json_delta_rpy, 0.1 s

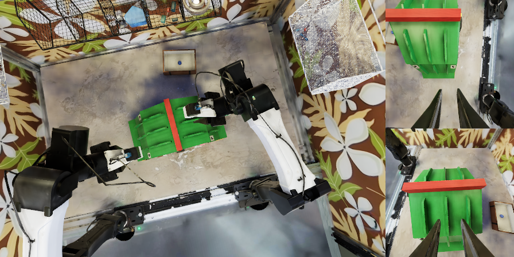R 335 -100 249, 1 74 -68, 100 -1 0, 35. L 252 137 283, 3 -42 -90, -100 -6 -1, 27. Camera 248 -70 867, 8 -2 -100, -21 -98 0

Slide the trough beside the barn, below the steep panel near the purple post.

{"right": {"position": {"x": 12.1, "y": -7.9, "z": -0.7}, "rotation": {"roll": -0.3, "pitch": 0.2, "yaw": -3.8}}, "left": {"grip": 0.30}}
